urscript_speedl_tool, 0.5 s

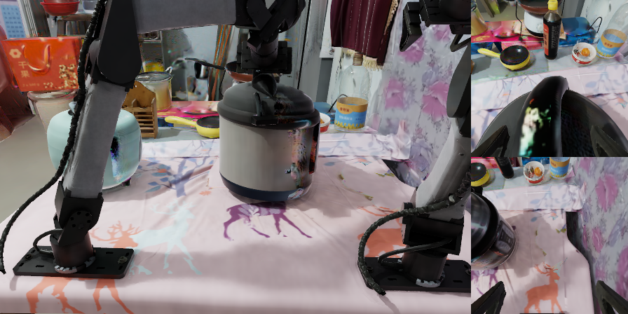R 366 65 660, 2 75 66, 100 0 -3, 93. L 72 143 838, 9 53 84, 99 -1 -10, 83. Camera 437, 0 41 91, 100 -1 0

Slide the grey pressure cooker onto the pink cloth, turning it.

speedl(in_tool([0.000, 0.000, 0.000, 0.00, 0.00, 0.00]), a=5) # right
rq_move(1) # right
speedl(in_tool([-0.011, -0.001, 0.006, 0.00, 0.01, -0.01]), a=5) # left
rq_move(31) # left
